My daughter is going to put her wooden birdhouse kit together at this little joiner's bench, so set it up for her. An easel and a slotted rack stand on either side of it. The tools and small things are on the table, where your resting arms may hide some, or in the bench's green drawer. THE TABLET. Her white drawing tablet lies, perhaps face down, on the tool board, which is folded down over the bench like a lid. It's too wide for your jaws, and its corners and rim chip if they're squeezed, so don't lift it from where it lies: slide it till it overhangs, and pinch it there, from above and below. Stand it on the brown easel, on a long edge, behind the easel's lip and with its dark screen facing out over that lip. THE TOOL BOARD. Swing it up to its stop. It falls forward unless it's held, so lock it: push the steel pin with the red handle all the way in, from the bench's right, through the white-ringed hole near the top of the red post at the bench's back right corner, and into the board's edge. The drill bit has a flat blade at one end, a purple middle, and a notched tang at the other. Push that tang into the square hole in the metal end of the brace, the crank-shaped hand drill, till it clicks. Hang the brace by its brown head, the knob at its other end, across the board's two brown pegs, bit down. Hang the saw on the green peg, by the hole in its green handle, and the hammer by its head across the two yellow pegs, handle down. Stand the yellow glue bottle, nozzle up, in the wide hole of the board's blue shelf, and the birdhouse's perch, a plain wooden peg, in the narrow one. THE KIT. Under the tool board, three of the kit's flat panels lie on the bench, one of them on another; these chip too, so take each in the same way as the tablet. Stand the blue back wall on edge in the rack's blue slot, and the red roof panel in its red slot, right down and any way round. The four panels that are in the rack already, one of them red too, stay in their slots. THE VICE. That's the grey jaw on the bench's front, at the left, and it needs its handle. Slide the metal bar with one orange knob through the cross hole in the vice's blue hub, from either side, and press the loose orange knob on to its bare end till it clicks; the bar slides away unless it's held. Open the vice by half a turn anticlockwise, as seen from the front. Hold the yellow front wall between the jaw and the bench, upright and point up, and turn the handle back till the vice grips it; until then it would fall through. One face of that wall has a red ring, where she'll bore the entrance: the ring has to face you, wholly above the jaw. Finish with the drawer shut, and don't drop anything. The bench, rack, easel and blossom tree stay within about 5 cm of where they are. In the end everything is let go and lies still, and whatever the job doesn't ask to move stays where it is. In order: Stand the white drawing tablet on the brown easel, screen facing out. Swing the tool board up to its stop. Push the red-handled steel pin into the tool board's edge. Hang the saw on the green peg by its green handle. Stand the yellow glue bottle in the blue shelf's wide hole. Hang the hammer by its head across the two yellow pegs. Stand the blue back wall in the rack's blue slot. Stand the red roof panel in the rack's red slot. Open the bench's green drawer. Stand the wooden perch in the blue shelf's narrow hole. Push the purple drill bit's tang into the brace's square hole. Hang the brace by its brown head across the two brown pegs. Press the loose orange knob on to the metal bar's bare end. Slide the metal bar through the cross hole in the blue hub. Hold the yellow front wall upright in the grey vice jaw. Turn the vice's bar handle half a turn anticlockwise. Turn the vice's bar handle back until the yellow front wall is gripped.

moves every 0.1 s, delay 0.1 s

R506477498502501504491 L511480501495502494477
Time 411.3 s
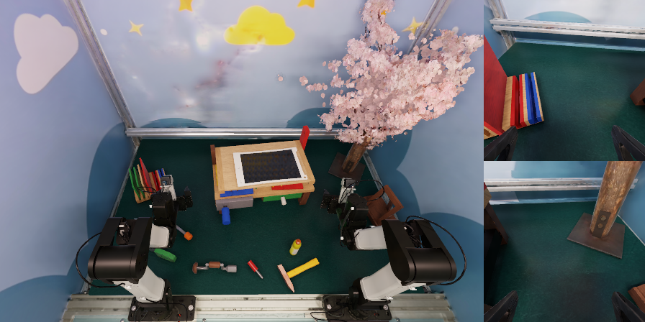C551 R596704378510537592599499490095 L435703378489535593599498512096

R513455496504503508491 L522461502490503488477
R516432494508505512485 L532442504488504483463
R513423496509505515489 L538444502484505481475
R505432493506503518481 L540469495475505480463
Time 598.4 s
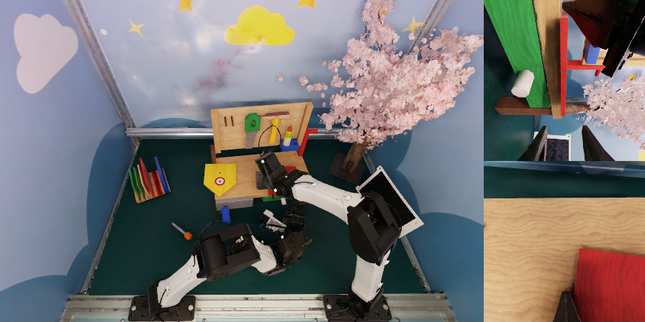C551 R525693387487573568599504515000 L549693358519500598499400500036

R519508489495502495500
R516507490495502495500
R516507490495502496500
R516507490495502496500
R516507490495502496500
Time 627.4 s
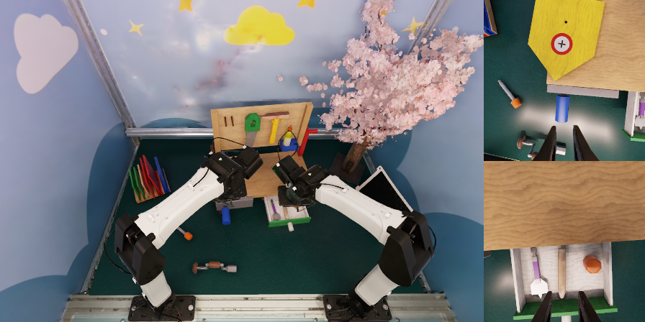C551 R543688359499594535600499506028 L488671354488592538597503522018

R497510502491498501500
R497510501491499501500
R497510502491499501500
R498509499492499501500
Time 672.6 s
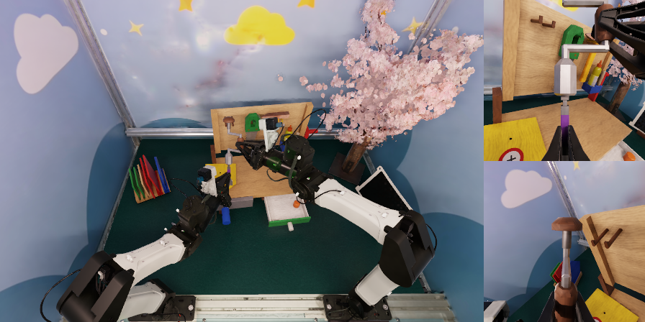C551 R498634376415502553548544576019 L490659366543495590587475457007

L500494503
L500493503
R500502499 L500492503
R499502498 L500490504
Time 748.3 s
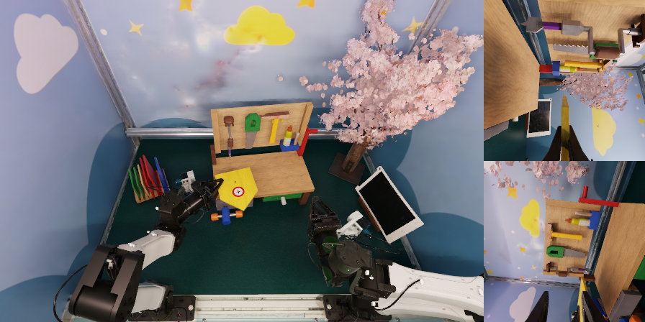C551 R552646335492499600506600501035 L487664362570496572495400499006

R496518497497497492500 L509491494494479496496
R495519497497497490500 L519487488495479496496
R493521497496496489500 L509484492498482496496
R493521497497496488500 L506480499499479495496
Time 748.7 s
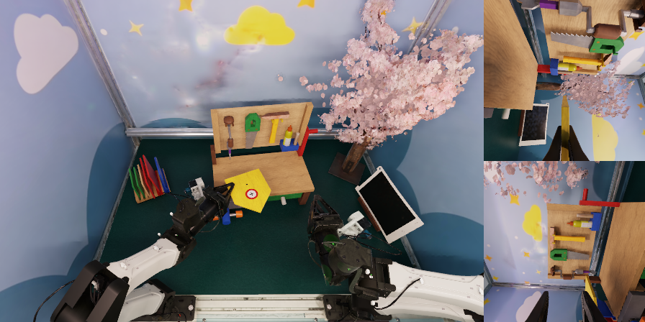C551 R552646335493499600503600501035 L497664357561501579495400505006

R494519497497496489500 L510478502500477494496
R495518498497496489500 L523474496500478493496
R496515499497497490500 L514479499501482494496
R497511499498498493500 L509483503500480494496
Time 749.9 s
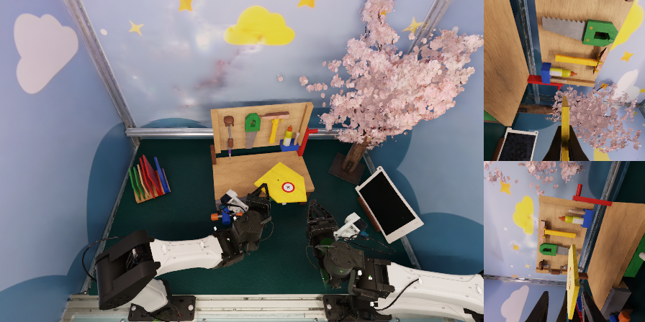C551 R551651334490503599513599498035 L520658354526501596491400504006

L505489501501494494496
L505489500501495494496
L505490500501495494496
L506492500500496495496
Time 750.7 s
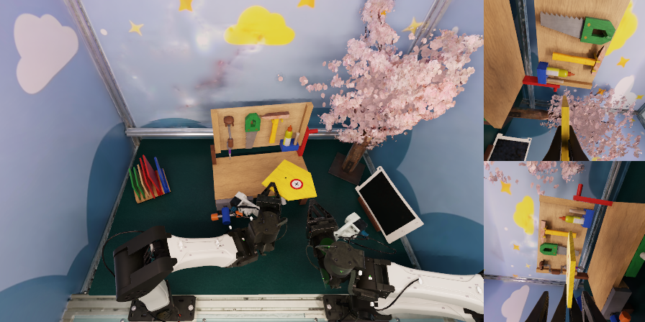C551 R551651334490503599513599498035 L525656354519500598488401503006

L499495500501499497496
L499495500501500497496
L499495500501500497496
L500495500501500497496
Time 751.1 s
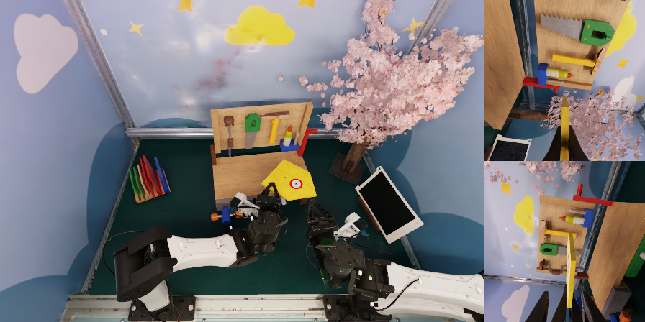C551 R551651334490503599513599498035 L525656355518500598488401503006

L500496500
L500497500
L500498500
hold
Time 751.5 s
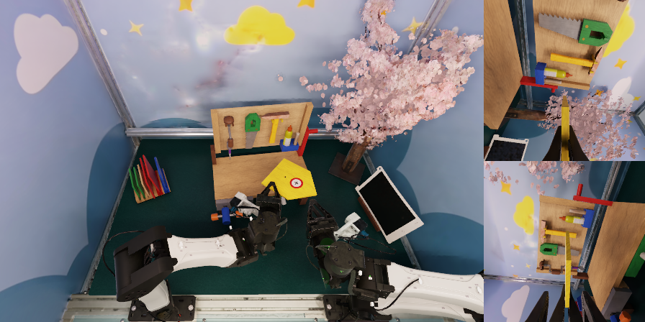C551 R551651334490503599513599498035 L525655355518499598486401502006

hold
hold
hold
R500500511
R499500519
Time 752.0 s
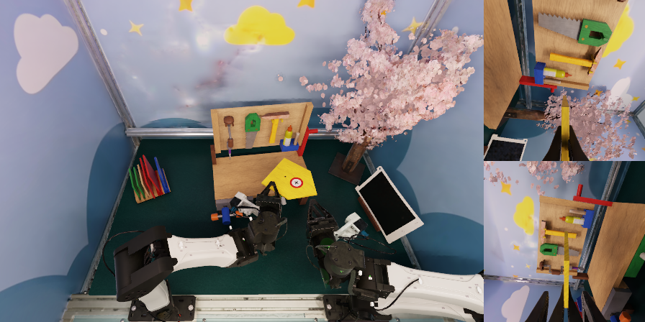C551 R551651334490503599513599498035 L525655355518499598485401502006

R498501521
R493501518501497501500
R491499515501495501500
R492499514501495501500
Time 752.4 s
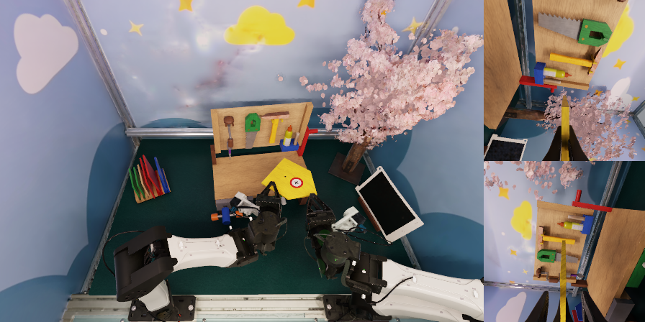C551 R551652341493503600515599498035 L525655355518499598485401502006

R493497512502496502500
R493496508502496502500
R493498508501496501500
R494497508501496501500
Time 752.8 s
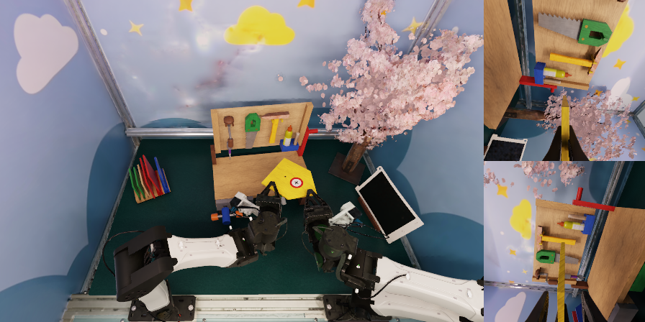C551 R551652344492503600514599499035 L525655355518499598485401502006

R495497510501497501500
R495497508501497501500
R495497505501497501500
R496495503501497502500
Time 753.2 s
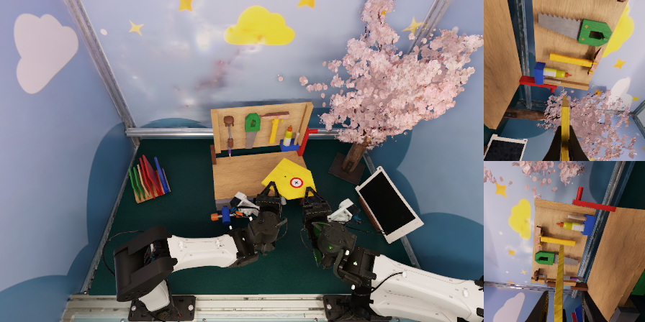C551 R550653346492503600515599499035 L525655355518499598485401502006

R497496502501498502500
R497496502
R497496502
R498497502500498501485
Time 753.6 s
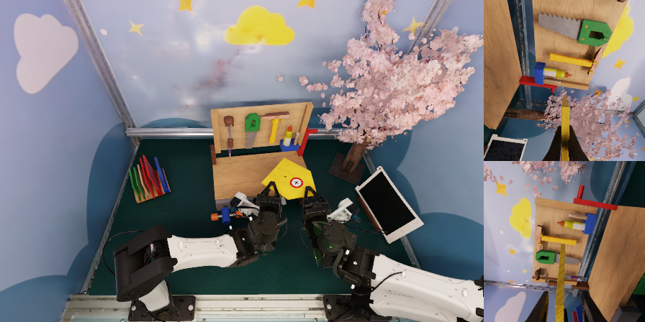C551 R550652346491502600514599499035 L525655355518499598485401502006

R499496501500499501485
R499496500500499501472
R499496500500499501480
R500497500500500500494
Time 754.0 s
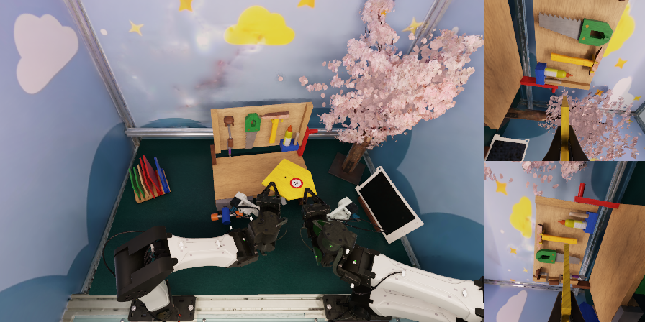C551 R550652347490502599514599499006 L525656355518499598486401502006

R500498500500500500495 L500498500
R500498499500500501495 L500498500
hold
hold
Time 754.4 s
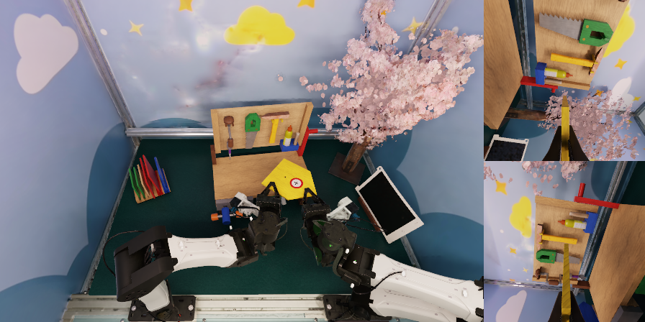C551 R550652347490502599514599499006 L525656355518499598486401502006

hold
hold
hold
L500499500500500500516
L500498500500500500516
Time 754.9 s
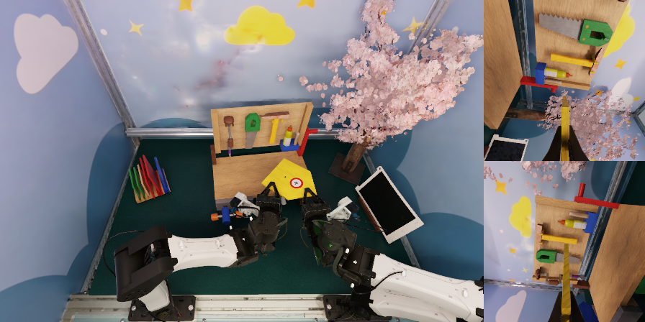C551 R550652347490502599514599499006 L525656355518499598486401502008

L500498500500500500524
L499500499499500500512
L498502493499500501507
L497503487
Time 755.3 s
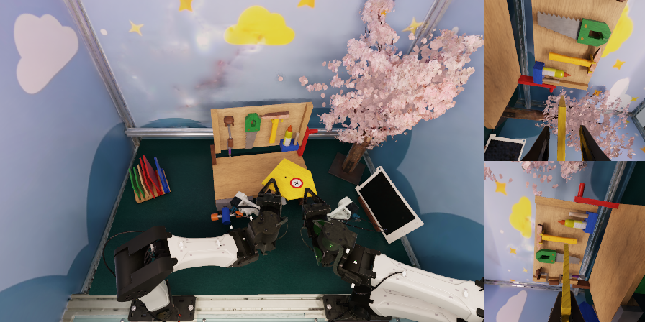C551 R550652347490502599514599499006 L525655354518499598484401502032

L494504476
L489505468499499503500
L484512466499498508500
L482518469499496512500
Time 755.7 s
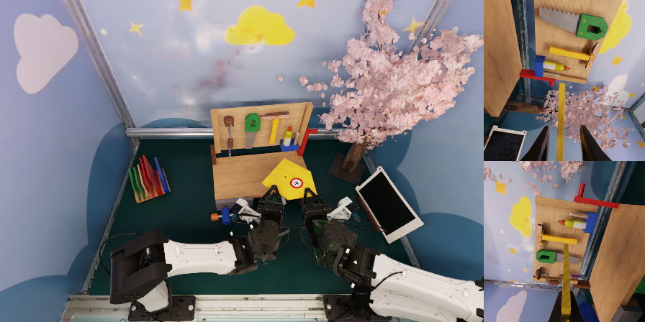C551 R550652347490502599514599499006 L525654345521498598483401502032

L480527476499494520490
L479533480499493526490
L479537484499493530488
L478538486499494532493
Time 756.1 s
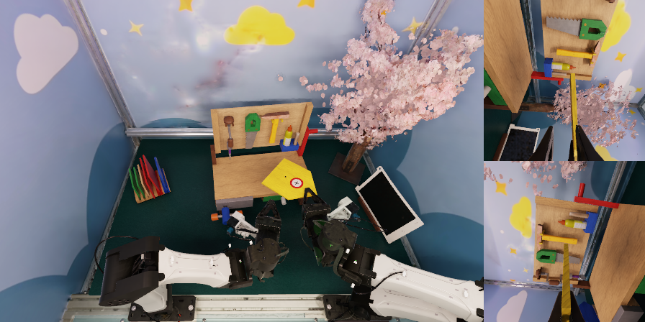C551 R550652347490502599513599499006 L522661337518502598498400502020

R499500499502497497495 L478538488499494533490
R498501498503494494495 L477539490499494534493
R497503495505489489495 L478539491499494535494
R496509494506486484495 L477540493499495536500
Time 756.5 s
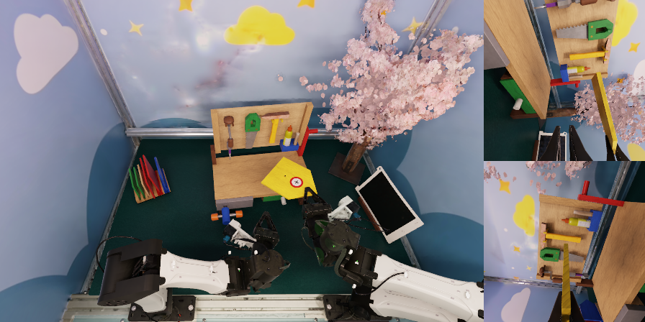C551 R549650346486499599514599503006 L519669334513507599522403504007

R494512494507483480495 L477541494499495537493
R490512494507481479495 L476544496499495538500
R487511493508479478495 L477545497499496539500
R486512493508478477495 L476545498499496539500
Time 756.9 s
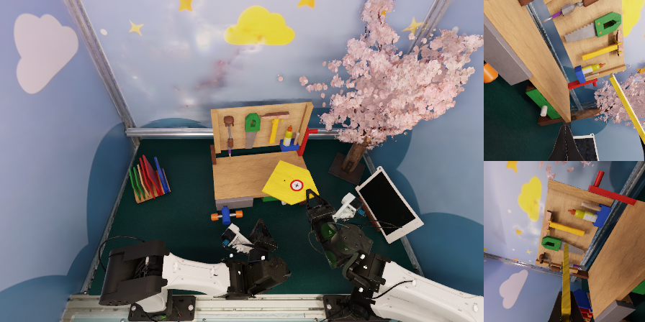C551 R550650344471494595526596514006 L516677332508511599546412506000

R485515493508477476495 L475543500499496539500
R484518494507477475495 L475541501499496539500
R482520493507476475495 L474540504499496539500
R481521493507476475495 L472538507499496538500
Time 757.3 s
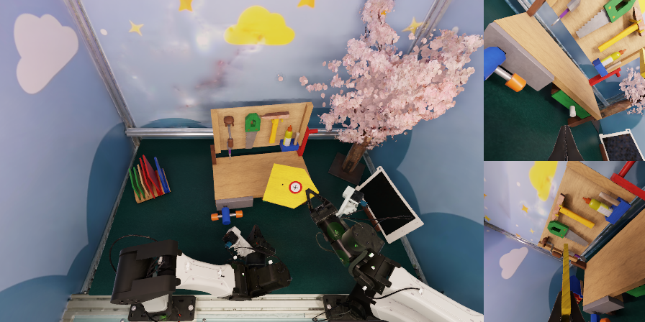C551 R549650344454492588539588528006 L513688332504515599569428509000

R481522492507475476495 L472536509499497538500
R481521492507475476495 L471535511499496538500
R482520492507475477495 L473534513499497538500
R482517492507474478495 L475532513499498537500
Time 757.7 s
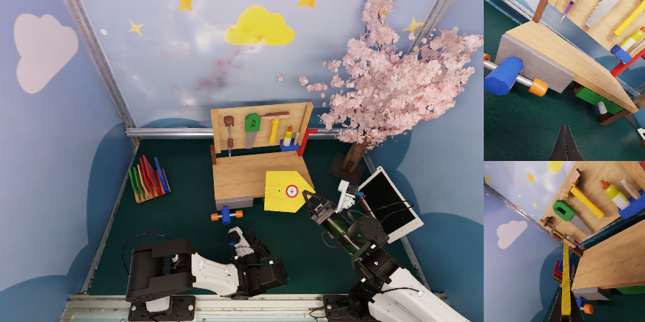C551 R547653344437497577549576543006 L508697335497517598586451511000

R483514493508474478495 L475531516498498536500
R483507493509474480495 L477530517498498535500
R484503493511474481495 L480529519497498534500
R485503493511474481495 L480529520496499534500
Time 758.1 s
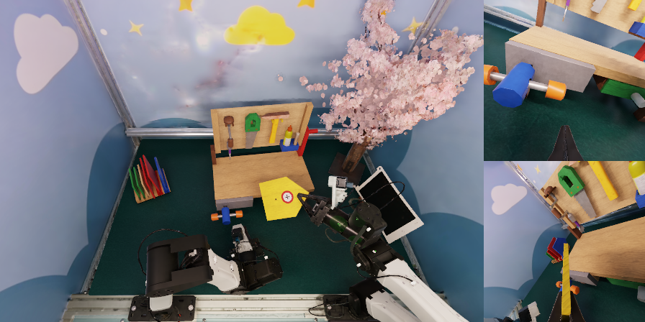C551 R543657345422508562552563557006 L503705341490517598596478514000

R487504495511475481495 L484521514497500526500
R488506496511476481495 L488513507498501518500
R489508497510476481495 L492507501498501511500
R491510497509476481495 L492506500498500508500
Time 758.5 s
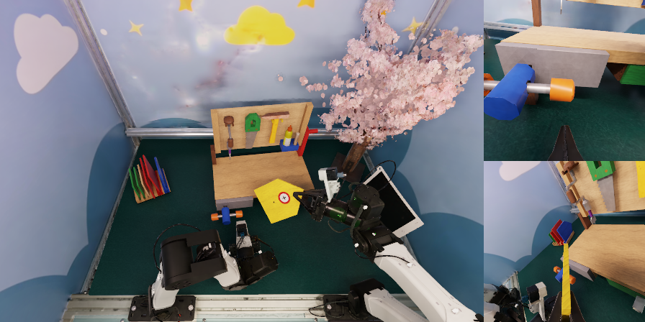C551 R540657346413517546548547574006 L502708344488516598599493513000

R492511498509477482495 L490507499498499508500
R493513498508477482495 L489507499498499508500
R493515498507477482495 L490507499498499507500
R494516499507477482495 L490506500499499506500
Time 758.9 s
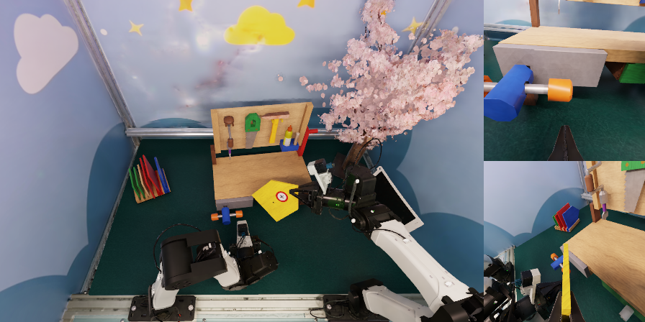C551 R538657349409529530539531587006 L501709344487517598599496513000

R495516499506477482495 L493504500499499504500
R495517498506477482495 L496502500
R495517497505477482495
R495517495504477482495
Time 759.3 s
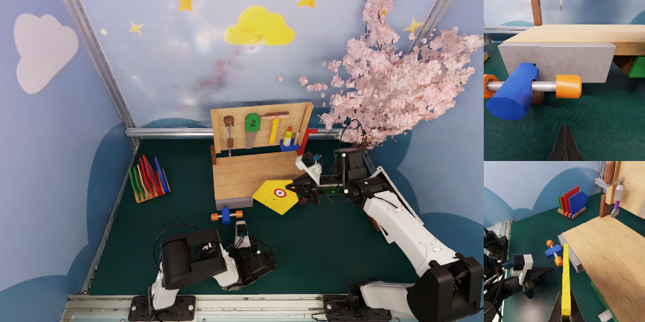C551 R536658354411543517526515595006 L499710344486518597599501514000

R495518496503477481495
R496519496503478480495
R497520498503478480495
R499521498502479479495
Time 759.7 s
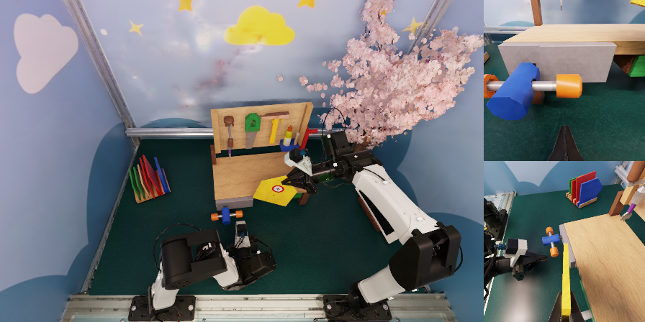C551 R533659358418557505507502600006 L499710344486518597599501514000

R500522500501481481495
R502523499499484484495
R503522495496488487495
R504520494494492491495
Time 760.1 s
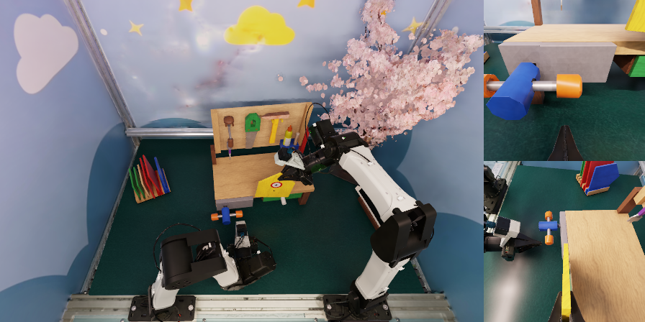C551 R531662363427568498492494600006 L499710344486518597599500514000

R503517494493495494495
R502516495493496496495
R501516497493497496495
R501516498493498497495
